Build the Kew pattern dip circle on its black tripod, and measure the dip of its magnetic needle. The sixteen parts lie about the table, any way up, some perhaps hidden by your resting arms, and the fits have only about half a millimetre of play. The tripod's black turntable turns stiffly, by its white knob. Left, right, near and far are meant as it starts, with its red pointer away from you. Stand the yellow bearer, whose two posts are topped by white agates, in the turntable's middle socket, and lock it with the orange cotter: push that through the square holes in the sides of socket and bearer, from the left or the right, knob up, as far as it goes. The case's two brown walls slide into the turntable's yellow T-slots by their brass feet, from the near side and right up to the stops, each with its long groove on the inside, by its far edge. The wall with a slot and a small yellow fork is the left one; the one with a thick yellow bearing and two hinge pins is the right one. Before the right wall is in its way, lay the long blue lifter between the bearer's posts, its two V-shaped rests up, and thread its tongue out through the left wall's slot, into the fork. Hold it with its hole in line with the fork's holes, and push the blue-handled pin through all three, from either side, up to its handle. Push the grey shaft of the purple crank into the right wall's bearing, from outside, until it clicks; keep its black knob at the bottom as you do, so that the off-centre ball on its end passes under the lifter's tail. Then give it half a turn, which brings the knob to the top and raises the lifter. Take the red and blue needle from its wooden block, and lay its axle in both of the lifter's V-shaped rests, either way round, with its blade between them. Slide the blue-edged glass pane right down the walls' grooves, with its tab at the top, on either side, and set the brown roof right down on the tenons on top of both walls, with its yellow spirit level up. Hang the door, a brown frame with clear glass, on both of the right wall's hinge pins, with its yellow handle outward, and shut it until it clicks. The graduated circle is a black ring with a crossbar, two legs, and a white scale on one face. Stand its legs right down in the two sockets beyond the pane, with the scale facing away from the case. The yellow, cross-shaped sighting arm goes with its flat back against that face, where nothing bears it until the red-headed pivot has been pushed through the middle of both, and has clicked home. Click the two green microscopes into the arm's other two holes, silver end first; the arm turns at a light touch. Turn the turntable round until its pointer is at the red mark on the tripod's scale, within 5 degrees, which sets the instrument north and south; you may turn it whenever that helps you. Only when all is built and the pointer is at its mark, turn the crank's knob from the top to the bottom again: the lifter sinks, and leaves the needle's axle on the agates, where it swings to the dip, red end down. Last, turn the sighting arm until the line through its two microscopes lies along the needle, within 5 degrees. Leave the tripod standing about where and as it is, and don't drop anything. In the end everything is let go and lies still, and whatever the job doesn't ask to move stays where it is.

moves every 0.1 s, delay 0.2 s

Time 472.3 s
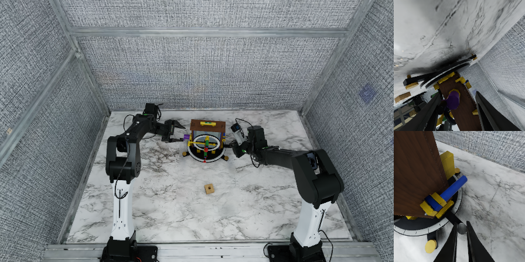C551 R540709398455563563581499558015 L482700404583554512515458590061

R501504497 L499500480476499500500
R501504497 L499497487481499498500
R500503498 L499498487484498498500
R500503498 L499499485486498498500
R500503498 L499499485487498498500
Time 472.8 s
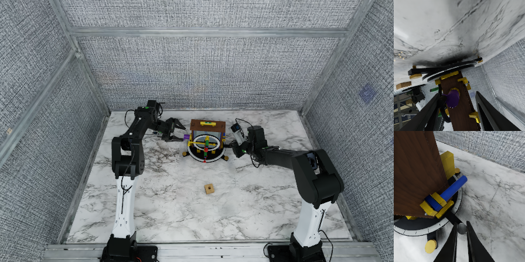C551 R540709398455563564581499558015 L483700404582557502515474595061

R501503498 L499499486488499498500
R500503498 L499499486488499498500
R500503498 L499499487489499498500
R500503498 L500500487490499498500
R500503498 L501499489492499498500
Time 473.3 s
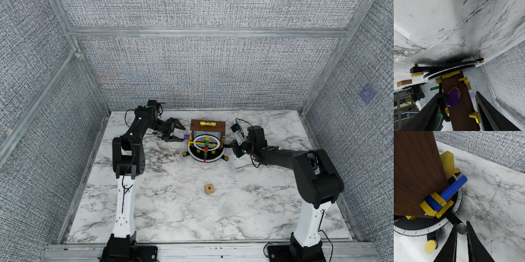C551 R540709398455563564581499558015 L482700403582557500515477596061

R500503498 L501499492494499498500
R500503498 L501500495496499498500
R500503498 L500500497
R500503498 L500501498
R500503498
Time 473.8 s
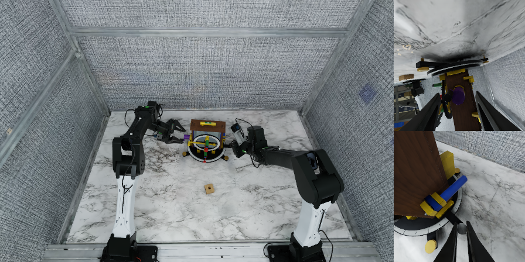C551 R540709398455563564581499558015 L483700401583555497514485598061

R500503498
R500503498 L500498501
R500503498 L500497502
R500503498 L500497502
R500503498 L500497502
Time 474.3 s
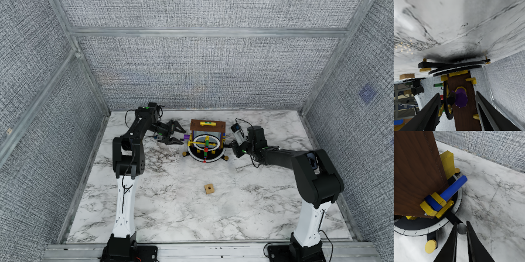C551 R540709398455563564581499558015 L483701400583555496514486598061

R500503498 L500497502
R500503498 L500497501
R500503498 L500497501
R500503498 L500497500
R500503498 L500497500
R500503498 L500497500
R500503498 L500497500
R505521483490500497525 L498497501505500500495
R509540469481499494525 L497497501509499500495
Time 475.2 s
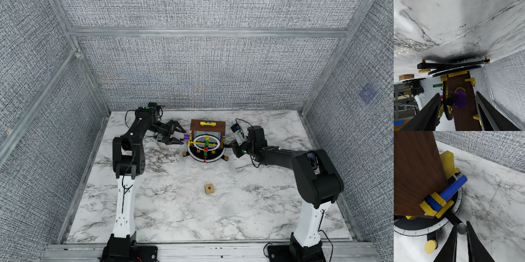C551 R540710398455563564581499558016 L483701400584555496514485598061

R510533469483499495514 L498495502517499499500
R507505483494500498500 L498492506525498498500
R500500500500500500500 L500500500500500500500
R500500500 L500500500500500500500
R500499502 L500503499496500500500
